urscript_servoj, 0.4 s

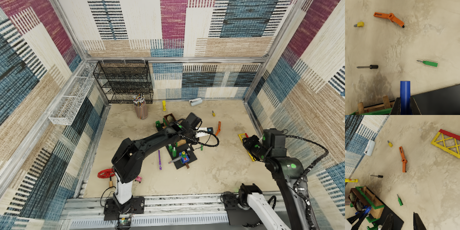R joints 0 39 56 -58 -1 50, 217 -305 256, 73 0 -68, -52 -64 -56, 24. L joints -51 109 90 -32 2 42, 322 -88 157, 36 -49 -79, -92 -6 -38, 11. Camera -111 61 889, 62 -2 -78, -3 -100 0
servoj([-0.0043, 0.6821, 0.9705, -1.0163, -0.0106, 0.8674]) # right
rq_move(190) # right
servoj([-0.8860, 1.9042, 1.5657, -0.5669, 0.0278, 0.7306]) # left
rq_move(225) # left

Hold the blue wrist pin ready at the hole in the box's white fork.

rq_move(186) # right
servoj([-0.8863, 1.9083, 1.5584, -0.5580, 0.0273, 0.7311]) # left
rq_move(255) # left
